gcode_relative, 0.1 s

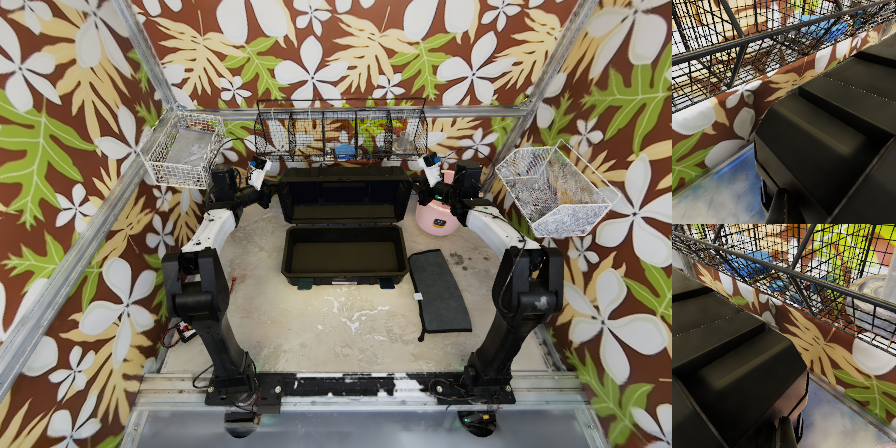R 538 -181 268, 70 65 -30, 68 -73 -1, 0. L 537 239 265, 69 -67 -29, -69 -72 3, 0. Camera -110 45 874, 62 1 -78, 0 -100 -2

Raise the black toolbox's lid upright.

T1 G91 G1 X5.4 Y-8.0 Z-1.5 A-0.7 B-0.1 C-1.8 S0.0
T2 G91 G1 X5.3 Y9.7 Z-1.5 A0.7 B0.0 C2.2 S0.0
